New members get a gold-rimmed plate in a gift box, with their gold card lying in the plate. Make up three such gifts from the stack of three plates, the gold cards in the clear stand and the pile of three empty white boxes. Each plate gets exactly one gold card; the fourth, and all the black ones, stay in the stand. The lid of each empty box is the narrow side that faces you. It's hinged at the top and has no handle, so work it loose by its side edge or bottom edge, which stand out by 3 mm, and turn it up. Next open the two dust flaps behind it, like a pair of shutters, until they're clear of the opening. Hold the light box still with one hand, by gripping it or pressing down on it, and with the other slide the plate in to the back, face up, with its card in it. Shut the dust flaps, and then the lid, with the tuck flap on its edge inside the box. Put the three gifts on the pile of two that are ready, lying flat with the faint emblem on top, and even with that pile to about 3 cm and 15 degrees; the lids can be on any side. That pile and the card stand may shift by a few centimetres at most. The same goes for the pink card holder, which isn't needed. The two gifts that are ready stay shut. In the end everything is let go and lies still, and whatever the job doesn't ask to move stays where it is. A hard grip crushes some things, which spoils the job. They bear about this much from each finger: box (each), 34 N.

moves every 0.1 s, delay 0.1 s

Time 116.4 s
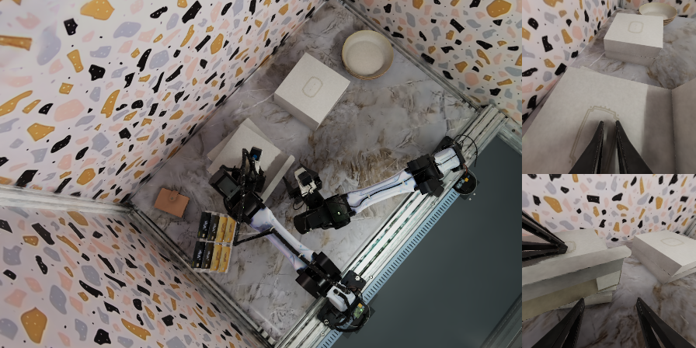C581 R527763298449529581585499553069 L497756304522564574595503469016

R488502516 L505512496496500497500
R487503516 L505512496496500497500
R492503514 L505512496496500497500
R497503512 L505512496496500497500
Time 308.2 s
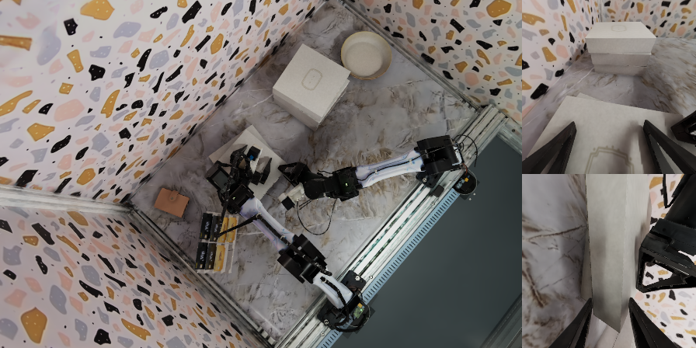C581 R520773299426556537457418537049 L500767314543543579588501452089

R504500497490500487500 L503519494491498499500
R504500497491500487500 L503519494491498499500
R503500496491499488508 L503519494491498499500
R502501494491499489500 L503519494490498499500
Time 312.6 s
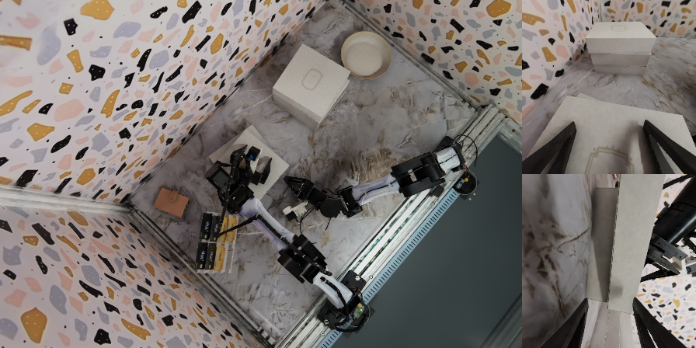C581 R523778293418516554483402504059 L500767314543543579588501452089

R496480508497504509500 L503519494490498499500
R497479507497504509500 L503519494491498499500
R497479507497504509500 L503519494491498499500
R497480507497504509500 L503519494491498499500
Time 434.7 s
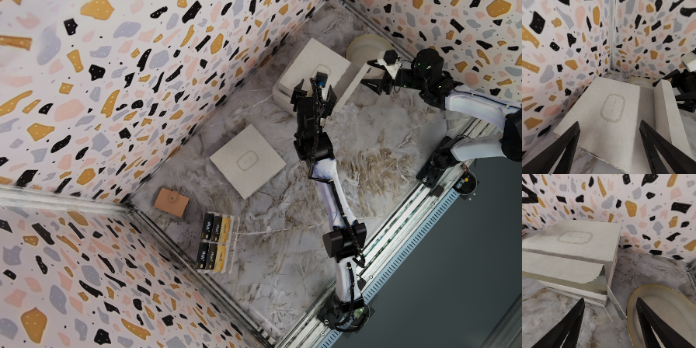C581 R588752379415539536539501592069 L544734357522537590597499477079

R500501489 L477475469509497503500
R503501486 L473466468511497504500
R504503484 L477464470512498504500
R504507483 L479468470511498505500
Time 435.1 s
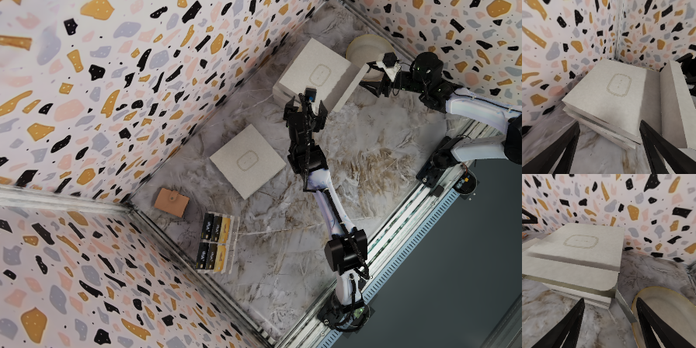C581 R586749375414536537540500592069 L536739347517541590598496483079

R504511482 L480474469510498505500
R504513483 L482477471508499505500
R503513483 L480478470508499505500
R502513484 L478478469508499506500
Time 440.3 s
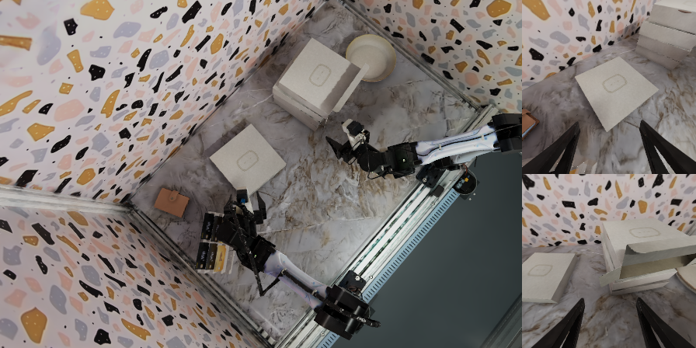C581 R561751329437537568574501568069 L488759277492554584599498511079

R502504500
R501504500
R501503500
hold
hold
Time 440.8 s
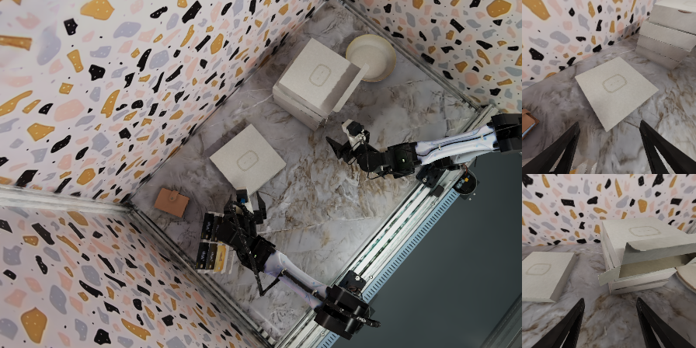C581 R562752329437537568574500568069 L488759277492554584599498511079

hold
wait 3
R493499505
R487500510
R481499514
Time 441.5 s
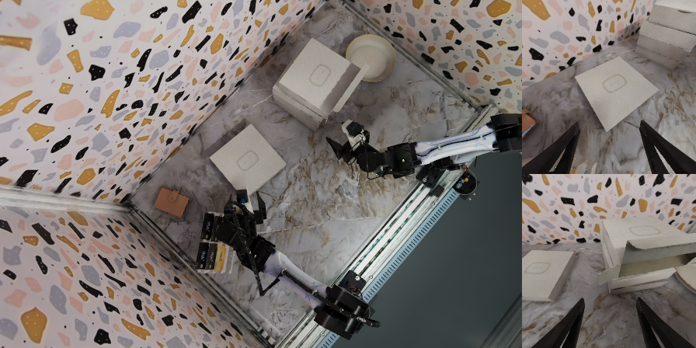C581 R561754329438538569573497568069 L488759277492554584599498511079

R476495516498500503500
R471488515498499505500
R470486514498498506500
R480487513498498505500
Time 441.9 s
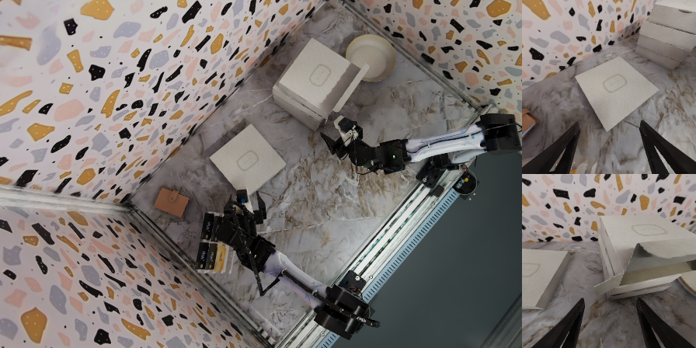C581 R556755334440539570574496567069 L488759277492554583599498511079

R490488513498498505500
R497487513498498505500
R501486513498498505500
R509487508498498505500
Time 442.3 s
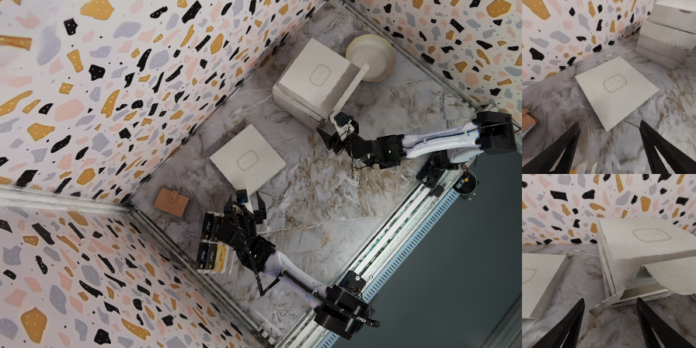C581 R555756338440539569574496567069 L488759277492554583599498511079

R515485503498498505500
R518483499498498506500
R518483499499499506500
R518486500499499505500
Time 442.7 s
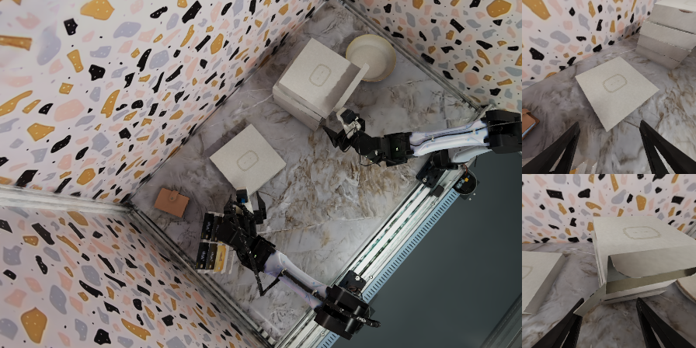C581 R562755339439539569574496567069 L488759277492555583599498511079

R517488503499499504500
R516489507499499504500
R514490510499499504500
R511492515498499504500
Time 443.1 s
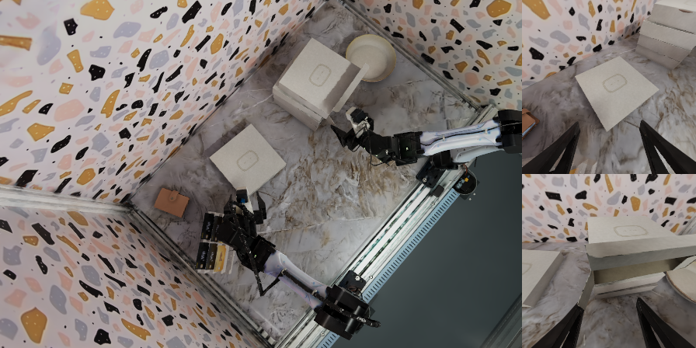C581 R568754340439539569574496567069 L488759277492555583599498511079

R508493517498499505500
R502492518498498505500
R497491517499498505500
R492489515499498506500
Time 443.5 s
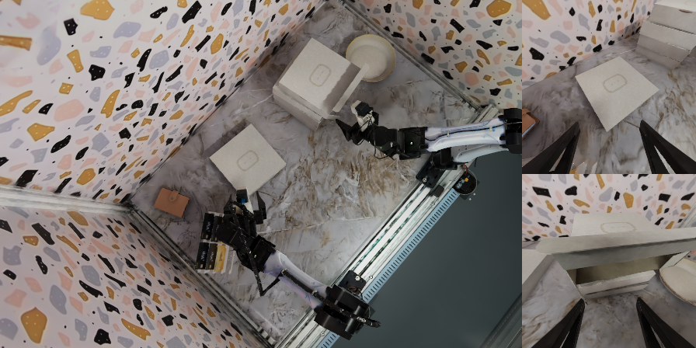C581 R571756346441540570575496566069 L488759277492555583599498511079

R489489513499497506500
R487490510499497505500
R485492509499497504500
R486490505499498504500
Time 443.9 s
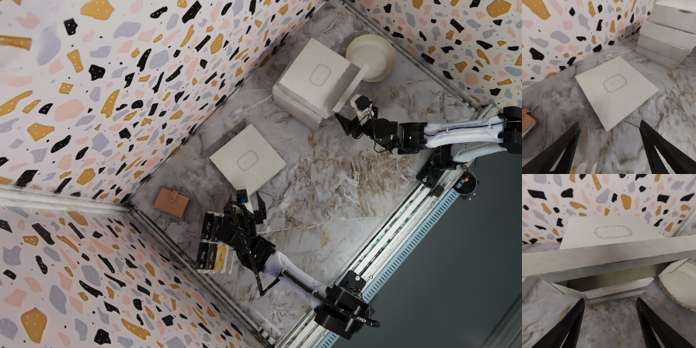C581 R570756350440540569574496567069 L488759277492555583599498511079

R487486503499498506500
R502481500499498507500
R516479497499498507500
R528475500498492504500
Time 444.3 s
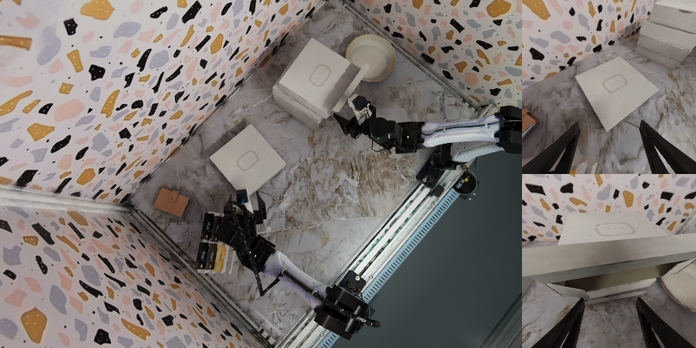C581 R571756349439540569574497567069 L488759277492555583599498511079

R533476504497487501500
R522483505497487500500
R517491502496483497500
R513497498495480494500
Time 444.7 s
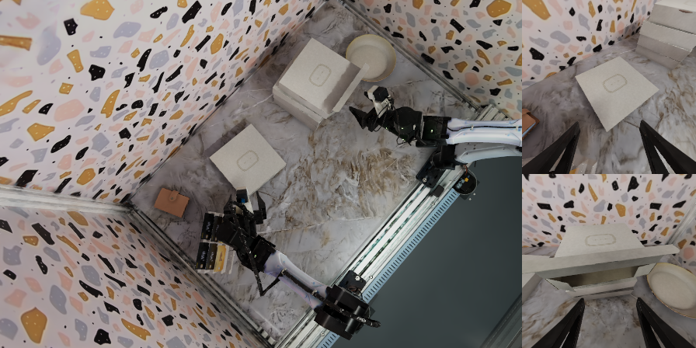C581 R581748352433539563569500573069 L488759277492555583599498511079

R515496499495481494500
R508494495496484497500
R504495492497484498500
R503494493497485498500
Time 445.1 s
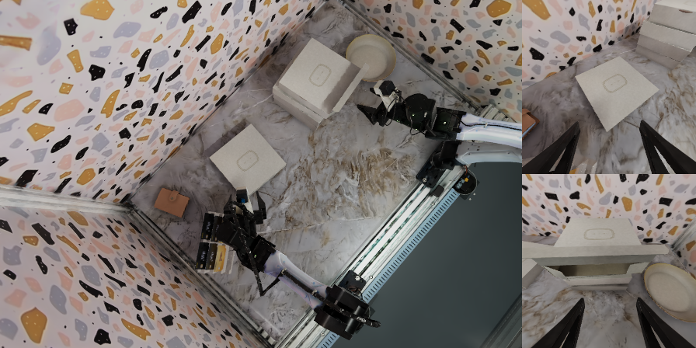C581 R586749354429546553559498580069 L488759277492555583599498511079

R505489496498487500500
R504485496498488501500
R503483496498488502500
R502481497499489502500
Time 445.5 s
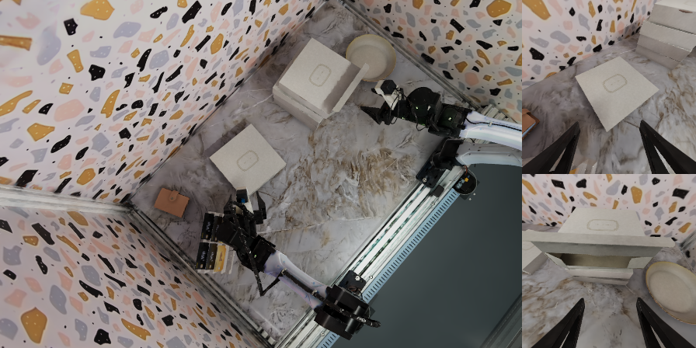C581 R589750355427551546553498585069 L488759277492555583599498511079

R502479498499489503500
R499478497500491504500
R497479496500493505500
R495480495500494505500
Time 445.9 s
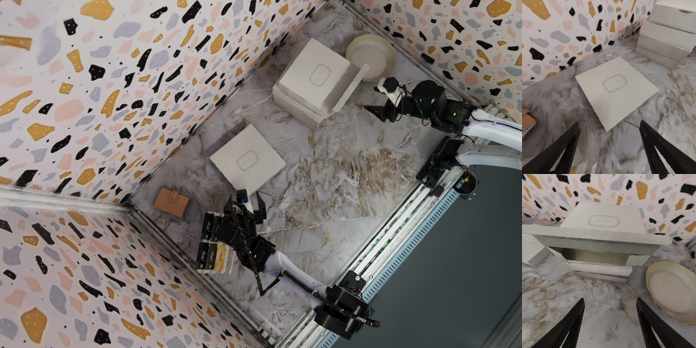C581 R591750355426553541548499588069 L488759277492555583599498511079

R495480497501496505500
R495479498501497506500
R496479499501497506500
R496481500501498505500
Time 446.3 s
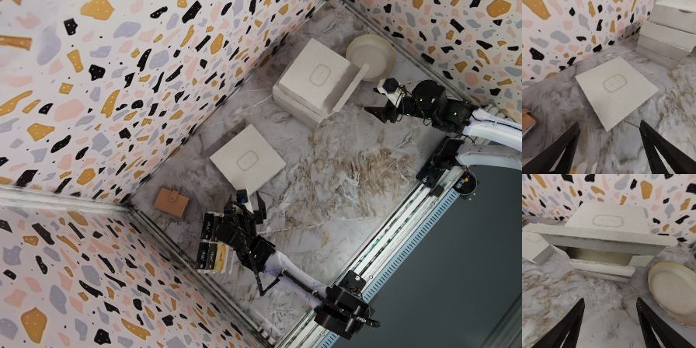C581 R590748354424551539546500589069 L488759277492555583599498511079

R498488500501498504500
R499496499
hold
hold
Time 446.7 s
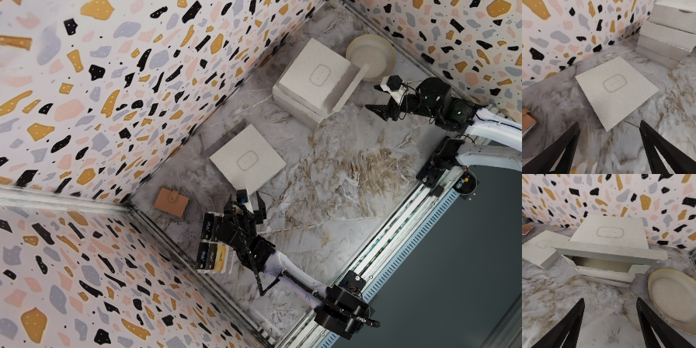C581 R589744354421548538544501590069 L488759277492555583599498511079

R500503501
R500502501
R500503501
R500502501
R500502501
R500503500
R500503500
R500503500
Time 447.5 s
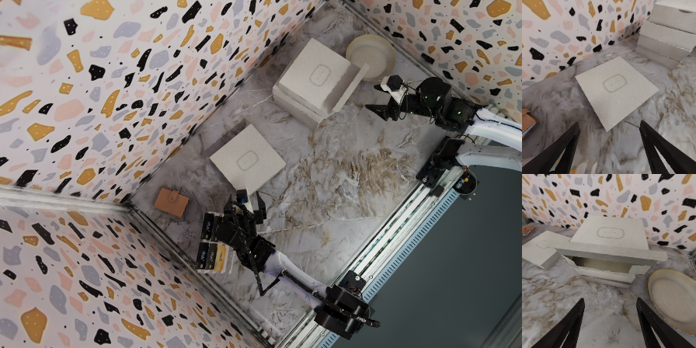C581 R589744354421548538544501590069 L488759277492555583599498511079

hold
hold
hold
R497493499503503505460
R493485498507504512460
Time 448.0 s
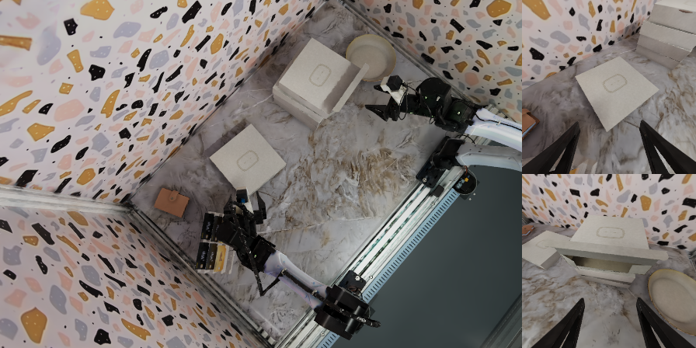C581 R589745355421547539544500590052 L488759277492555583599498511079

R491477498510506518460
R489467499512507522469
R487460501513508525478
R487456503513509526500
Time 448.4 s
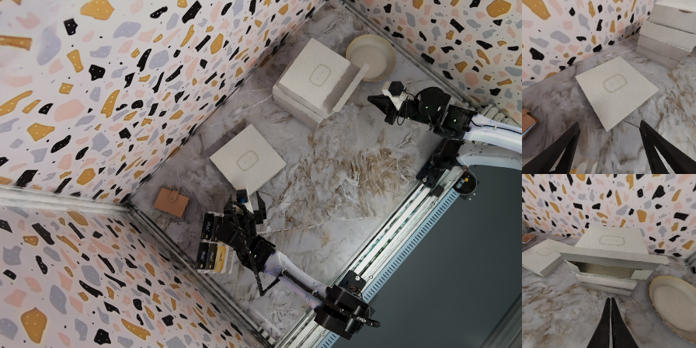C581 R586742352417532545547498588000 L488759277492555583599498511079

R489456502513509527500
R489456503513509528500
R490457502513509528500
R491455502513509528500
